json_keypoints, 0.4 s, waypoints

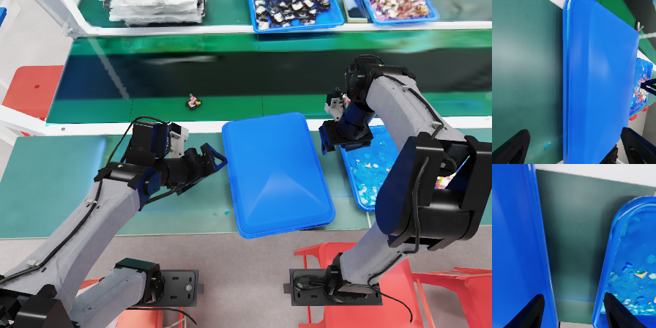R 326 -239 85, -2 1 -100, 16 -99 -2, 61. L 262 83 100, 37 -60 -71, 15 -72 68, 92. Camera -5 1 704, 42 -1 -91, -1 -100 1
{"right": {"points": [327.7, -241.2, 204.8, 319.3, -199.5, 85.5, 331.9, -279.4, 84.1]}, "left": {"points": [217.8, 155.4, 185.0, 270.2, 43.3, 137.8, 253.3, 123.5, 61.5]}}

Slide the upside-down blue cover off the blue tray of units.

{"right": {"points": [325.6, -239.1, 202.5, 313.7, -198.8, 83.1, 326.8, -277.9, 82.1]}, "left": {"points": [219.2, 153.0, 185.8, 269.5, 38.8, 141.6, 253.9, 117.2, 63.1]}}
